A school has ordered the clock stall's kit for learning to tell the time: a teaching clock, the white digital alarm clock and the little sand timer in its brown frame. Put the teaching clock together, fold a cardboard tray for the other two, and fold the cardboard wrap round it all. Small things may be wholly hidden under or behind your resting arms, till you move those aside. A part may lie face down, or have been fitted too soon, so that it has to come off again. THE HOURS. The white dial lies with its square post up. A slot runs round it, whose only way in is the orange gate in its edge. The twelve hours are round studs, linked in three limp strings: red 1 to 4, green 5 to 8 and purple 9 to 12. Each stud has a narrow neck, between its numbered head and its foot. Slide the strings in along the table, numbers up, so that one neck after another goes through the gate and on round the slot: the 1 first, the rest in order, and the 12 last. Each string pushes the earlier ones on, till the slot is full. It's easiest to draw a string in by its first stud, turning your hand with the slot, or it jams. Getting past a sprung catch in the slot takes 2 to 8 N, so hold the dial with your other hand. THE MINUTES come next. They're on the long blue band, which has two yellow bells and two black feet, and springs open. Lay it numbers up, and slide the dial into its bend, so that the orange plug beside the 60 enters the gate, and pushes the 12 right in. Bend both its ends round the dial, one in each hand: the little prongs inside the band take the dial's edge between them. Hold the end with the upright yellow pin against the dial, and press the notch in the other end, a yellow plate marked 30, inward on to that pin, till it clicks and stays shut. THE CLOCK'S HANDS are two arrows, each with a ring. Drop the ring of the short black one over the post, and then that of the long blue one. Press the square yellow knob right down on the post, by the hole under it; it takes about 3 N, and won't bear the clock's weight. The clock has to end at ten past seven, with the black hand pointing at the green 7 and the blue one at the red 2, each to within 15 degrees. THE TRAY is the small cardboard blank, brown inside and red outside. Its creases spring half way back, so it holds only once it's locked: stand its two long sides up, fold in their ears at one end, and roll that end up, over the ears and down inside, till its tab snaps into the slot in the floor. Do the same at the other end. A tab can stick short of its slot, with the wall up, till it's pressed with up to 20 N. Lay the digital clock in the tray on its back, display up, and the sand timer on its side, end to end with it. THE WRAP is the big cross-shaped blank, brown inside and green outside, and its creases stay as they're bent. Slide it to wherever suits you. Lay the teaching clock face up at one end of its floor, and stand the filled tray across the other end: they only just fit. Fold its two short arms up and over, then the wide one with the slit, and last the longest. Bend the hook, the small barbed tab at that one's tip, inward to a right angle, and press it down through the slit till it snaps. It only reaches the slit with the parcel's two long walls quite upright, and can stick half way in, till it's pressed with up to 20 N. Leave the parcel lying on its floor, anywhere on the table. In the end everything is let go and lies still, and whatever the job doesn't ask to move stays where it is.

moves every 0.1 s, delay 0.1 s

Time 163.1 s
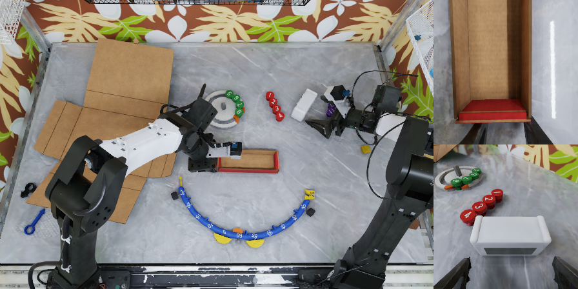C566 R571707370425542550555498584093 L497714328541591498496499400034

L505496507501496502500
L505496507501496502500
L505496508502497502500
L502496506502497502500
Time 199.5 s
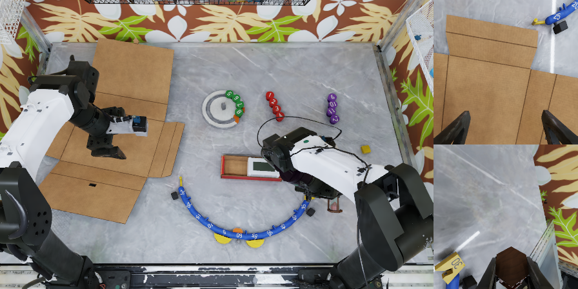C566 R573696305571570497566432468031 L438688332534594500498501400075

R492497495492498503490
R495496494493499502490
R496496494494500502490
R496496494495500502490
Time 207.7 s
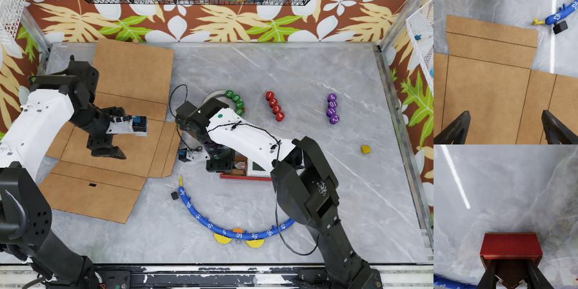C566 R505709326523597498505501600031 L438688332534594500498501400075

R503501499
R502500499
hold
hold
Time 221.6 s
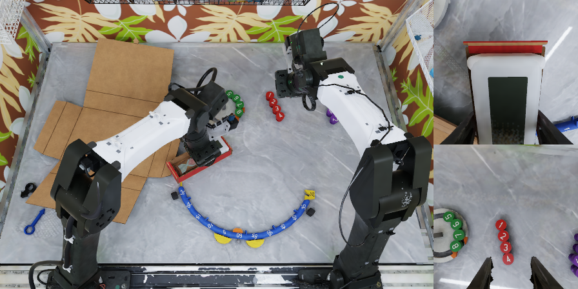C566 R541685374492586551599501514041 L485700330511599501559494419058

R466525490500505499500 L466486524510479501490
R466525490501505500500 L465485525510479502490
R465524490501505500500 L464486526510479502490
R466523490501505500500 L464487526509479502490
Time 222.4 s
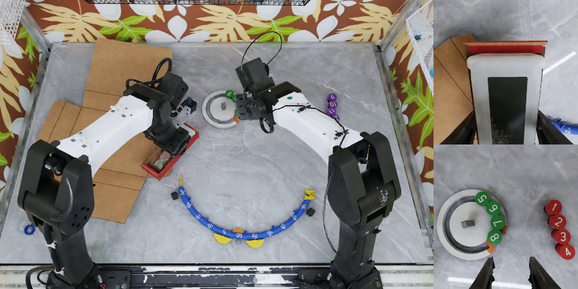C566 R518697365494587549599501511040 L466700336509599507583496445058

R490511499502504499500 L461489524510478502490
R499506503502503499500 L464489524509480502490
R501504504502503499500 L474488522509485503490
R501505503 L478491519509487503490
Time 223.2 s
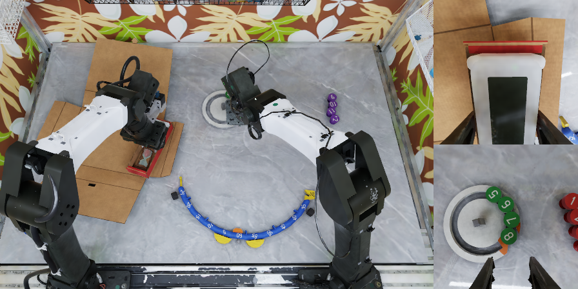C566 R516700364496586551600500508040 L453703340507599510595496468058

L484491518509491503490
L484491518509491503490
L484491517508491504490
L485491517508492504490
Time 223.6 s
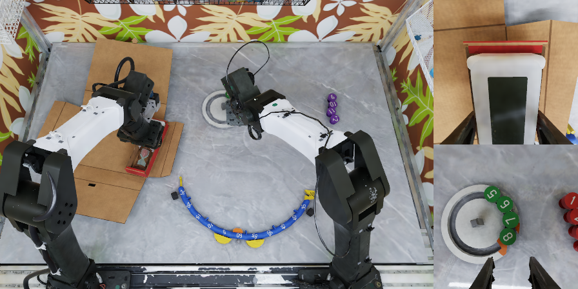C566 R516700365496586551600500507040 L450704341507599511596496474058

L488490516508494504490
L490490514508495504490
L490490513507496504490
L490489513507496504490
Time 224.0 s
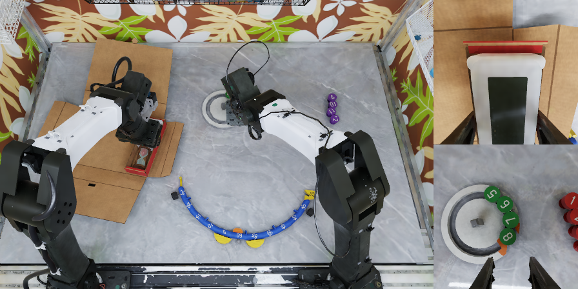C566 R516700365496586551600500507040 L450705341507599512597496476058

L491488514508496504490
L491488514508496504490
L492489512507497504490
L494491509505498503490
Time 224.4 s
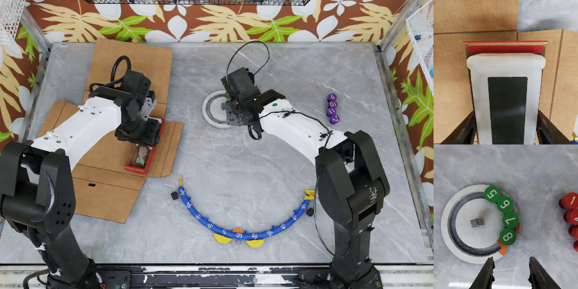C566 R516700365496586551600500507040 L448703343505599516598499478058

L496495506503499502490
L499497504
L500497503
L501498503
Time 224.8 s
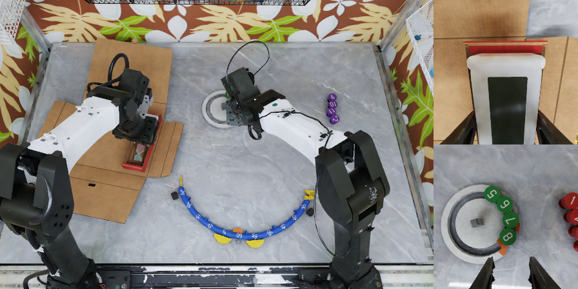C566 R516700365496586551600500507040 L447703344503598518598501479058

L502498503
L502498502
hold
hold
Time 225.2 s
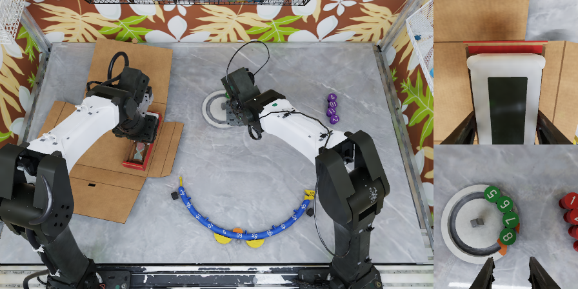C566 R516700365496586551600500507040 L447702345503598519598501479058

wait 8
L498506499499499500490
L497511500499499501490
L497516500
L497520500
L497524498
L496525496497499501490
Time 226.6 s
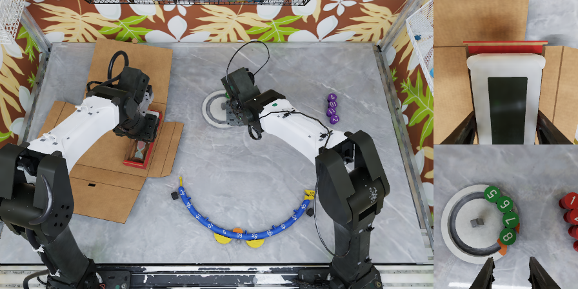C566 R516700365496586551600500507040 L448702346503598521598501479058

L496525496497499501490
L496524496497499501490
L496524496497499501490
L496522496497499501490
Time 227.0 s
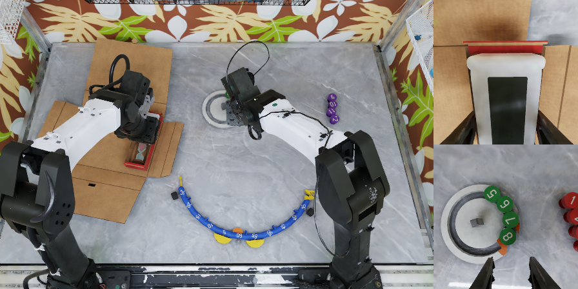C566 R516700365496586551600500507040 L448705346503598521598501479058

L496521495497499501490
L496520495497499501490
L496518495497499501490
L496517495497499501490
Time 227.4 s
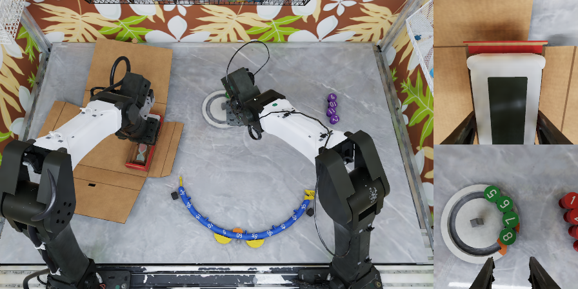C566 R516700365496586551600500507040 L448707346504598521598501479058

L496517495496499501490
L496517494496499501490
L496517494496499501490
L496514494497499501490
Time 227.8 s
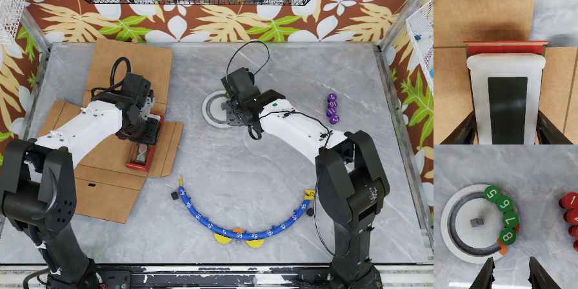C566 R516700365496586551600500507040 L447710346503598520598501479058

L498508496
L499503499
L499503499
L499503499
L500503498
L500503498
L500502498
L500502498
L500502498
L500502498
L500502498
L500501499
L500500500
L500500500499500501515
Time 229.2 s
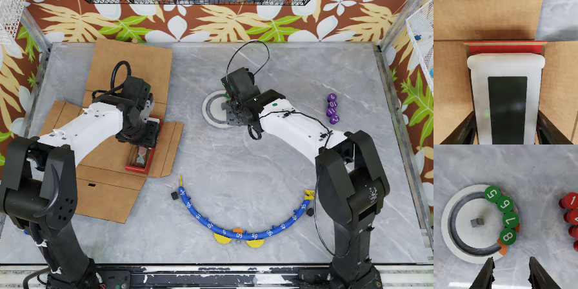C566 R516700365496586551600500507040 L447710345503598519598501480058

L500500500499500501515
L500500500499500501514
hold
hold
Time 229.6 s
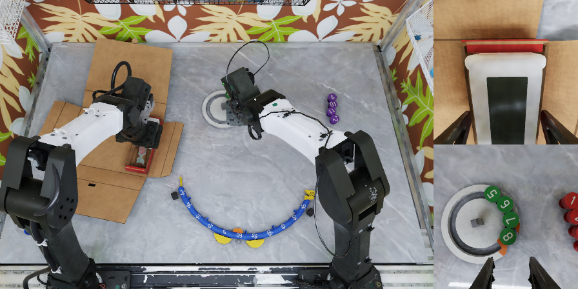C566 R516700365496586551600500507040 L447711345503598519598501480072

hold
L501498500
L501498500
L501490500
L501482500
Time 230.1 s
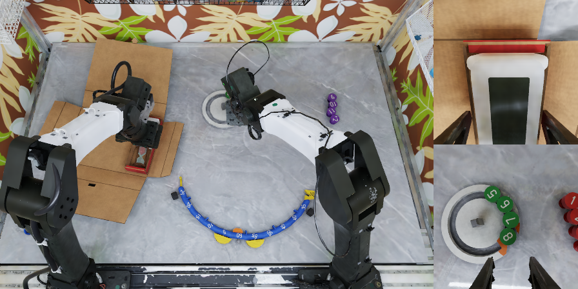C566 R516700365496586551600500507040 L446710345502598519598502480072

L500471500
L500462498
L500460496
L500459495
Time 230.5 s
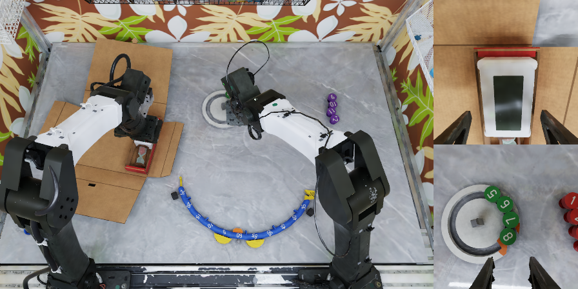C566 R516700365496586551600500507040 L447702347502598518598502480072

L512469495503507494495
L525478495505513489495
L536486496507518485490
L544490497509522482493
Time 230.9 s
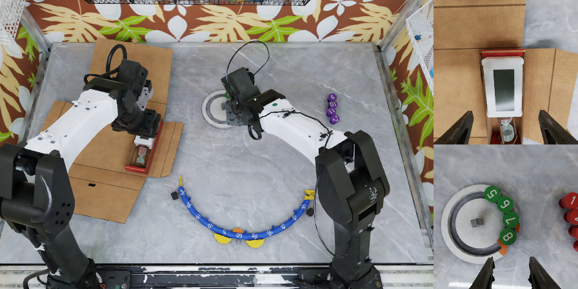C566 R516700365496586551600500507040 L450698346508598519597497475065

L549491500511524480490
L550489503514524479493
L551486507516524479490
L551484509518524479493
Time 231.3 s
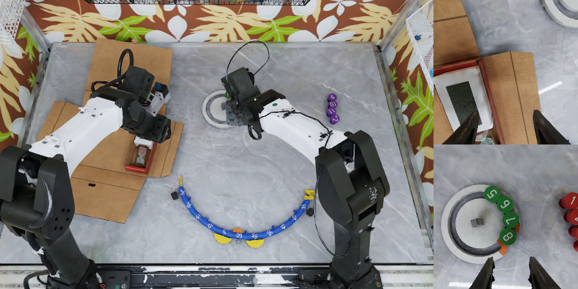C566 R516700365496586551600500507040 L463700346529593522587483454051

L551483513520523478490
L550484515521523478493
L549485519522522479490
L548487523523522479493
